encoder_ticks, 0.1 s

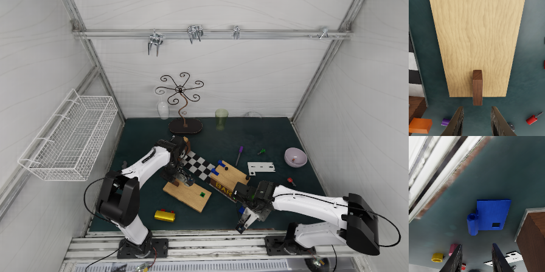R joints 60 74 46 -64 15 -78, 129 -166 72, 20 -16 -97, 68 73 2, 34. L joints -23 95 70 -64 -3 98, 275 196 93, 3 5 -100, -86 52 0, 31. Camera -135 66 887, 64 -2 -76, -2 -100 1
2728,2893,2572,1325,2217,1159,34,1787,3125,2850,1314,2011,3158,31

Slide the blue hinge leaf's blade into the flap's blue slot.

2729,2892,2566,1318,2217,1160,34,1787,3125,2850,1314,2011,3158,32
